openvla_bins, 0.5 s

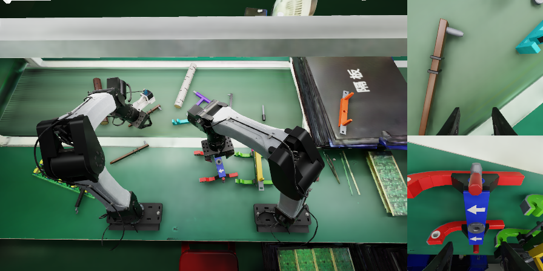R 57 84 704, 12 60 79, 97 -23 2, 58. L -248 -60 810, 30 22 93, 79 48 -37, 39. Camera 773, -2 -38 -92

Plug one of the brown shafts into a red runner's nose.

128 128 128 128 128 128 157 101 121 133 152 142 146 107
